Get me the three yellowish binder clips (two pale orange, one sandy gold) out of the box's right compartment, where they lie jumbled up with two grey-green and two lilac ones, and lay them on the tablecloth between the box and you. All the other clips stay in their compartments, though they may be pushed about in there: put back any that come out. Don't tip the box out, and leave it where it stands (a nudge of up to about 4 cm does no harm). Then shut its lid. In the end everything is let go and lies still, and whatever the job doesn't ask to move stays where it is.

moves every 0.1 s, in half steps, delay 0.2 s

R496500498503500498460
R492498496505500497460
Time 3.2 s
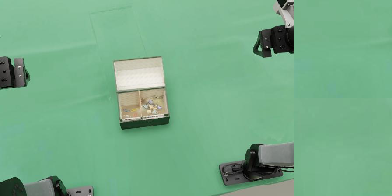C561 R585622360491589545599503514092 L410624334493590543598498519092

R467506483506498498468
R445512472507494500487
R428514461508490502494
R430512463509492503500
R431512469509494503500
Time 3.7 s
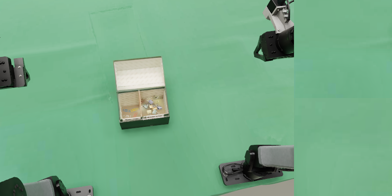C561 R578626357489589543598503520041 L410624334493590543598498519092

R431516472511496505500
R431516472509496506500
R431516472509498506500
R457504486511504505500
R457506486509504506500
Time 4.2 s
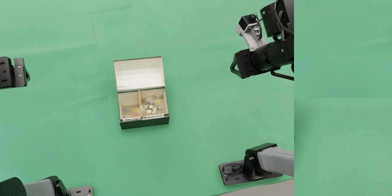C561 R562631348481589542595505532041 L410624334493590543598498519092

R450508483509502506500
R435514474509496506500
R453508483508500504500
R460510491508504504500
R457514493507504503500
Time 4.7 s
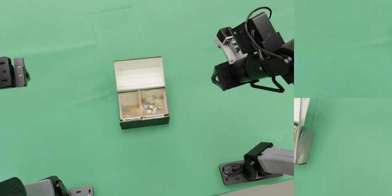C561 R549635342477588541592506539041 L410624334493590543598498519092

R445526486503498501500
R439530488500498500500
R435530486501498502500
R433524480505498504500
R438518479506496506500
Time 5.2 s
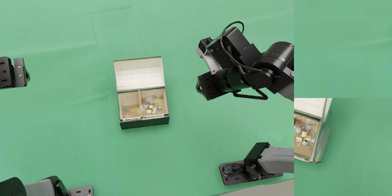C561 R538640338474589539590507544041 L410624334493590543598498519092

R450510486506500506500
R461508492505502504500
R467508493505502504500
R472506494505502504500
R478506496
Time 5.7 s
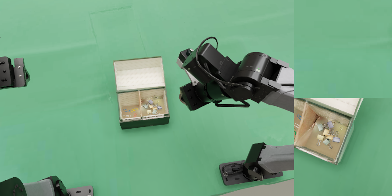C561 R527643332470588537586509550041 L410624334493590543598498519092

R482506498506502501500
R483508499
R484508498504500499500
R486506497
R488502496504500502500
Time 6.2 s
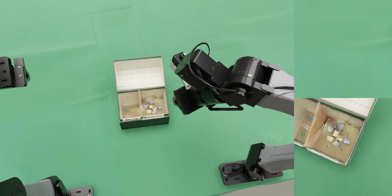C561 R522644330468587537585510551041 L410624334493590543598498519092

R492500498
R497500502
hold
hold
hold
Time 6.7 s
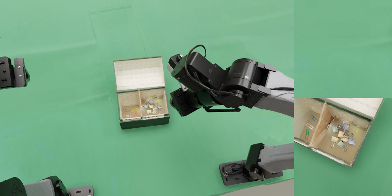C561 R520644329466587536584511552041 L410624334493590543598498519092

R499506506504504499490
R496510508505506497490
R481516518502510496495
R466522528501512494500
R458540538498516489500
R454544543498520489500
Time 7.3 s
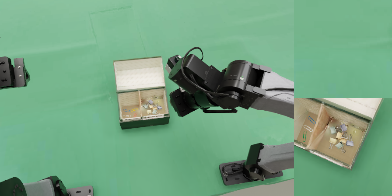C561 R519647330469588537586508550031 L410624334493590543598498519092

R459530539498518494500
R462532540498518494500
R468530538497518492500
R470532537497516492500
R478524532498514494500
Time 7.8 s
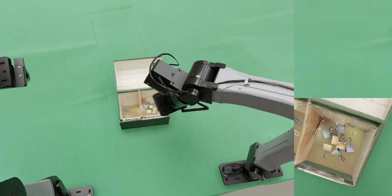C561 R512660335483592534590501543031 L410624334493590543598498519092

R485518524498512494500
R487510521498510494500
R489510519498510494500
R494512516497508492500
R498510516499508491500
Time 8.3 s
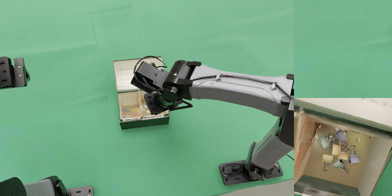C561 R508668338490594531593497538031 L410624334493590543598498519092

R499506513499506491500
R498506511498506494500
R498506508498504494500
R500504507498504494500
R500500507
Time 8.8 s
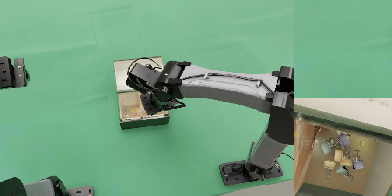C561 R506671339493595530593495536031 L410624334493590543598498519092

R500494507
R500492507
R502492506
R502494506
R503494505
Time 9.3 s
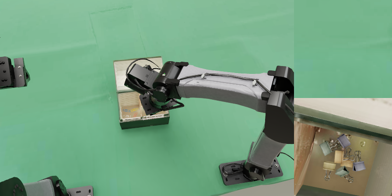C561 R506672339494595529593495535031 L410624334493590543598498519092

R503494505
R504494507
R504494507
R503494505
R503494505
R503494505
R504494507
R504494507
R503496505
R505496504
R505496504
R505496504
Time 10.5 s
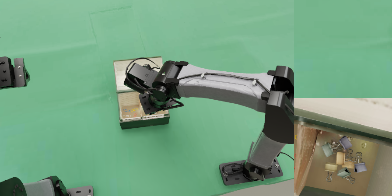C561 R505672340493595530593495535031 L410624334493590543598498519092

R505496504
R507496503
R507498503
R508498504
R507498503
R507498503
R508498504
R513496508499498491500
R516494513499496488500
R498504523498494494500
R484516530498492501500
R489546524494492499500
R496566515492492498500
R501560504491492497500
R503562498491492497500
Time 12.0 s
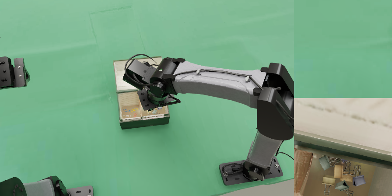C561 R504674344494595530594495535031 L410624334493590543598498519092

R501556497494492499500
R499552496494492499500
R499550496494494499500
R499540498494494499500
R502534496494494499500
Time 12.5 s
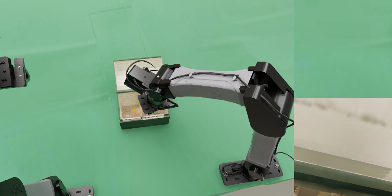C561 R504684345495596529593494536031 L410624334493590543598498519092

R504528495494494499500
R507528496493494497500
R507528496493494497500
R508530494492494496500
R510532493492496496500
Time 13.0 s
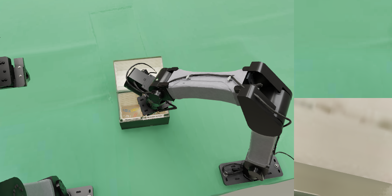C561 R503687346493595529593495537031 L410624334493590543598498519092

R510532493492496496500
R512530492492496496500
R511532491492496496500
R511532491492496496500
R512532492492496496500
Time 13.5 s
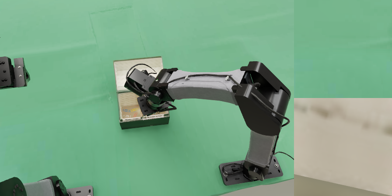C561 R503688346493595530593496537031 L410624334493590543598498519092

R511524498497498495500
R509516503499502496500
R509516503
R508516502
R510516501
R508516502
R508516502
R508516502
R510516501
R508516502
R508516502
R508516502
R507516500
R507514500
R507514500
R507514500
R507514500
R507514500
R507514500
R507514500
R508510497
R508510497
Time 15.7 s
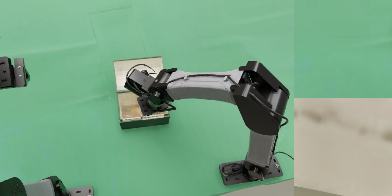C561 R503689347494595530593495536031 L410624334493590543598498519092

R508510497
R508510497
R508510497
R508510497498500497495
R508510497498500497495
R508508497498500497494
R508508497498500497494
R508508497498500497495
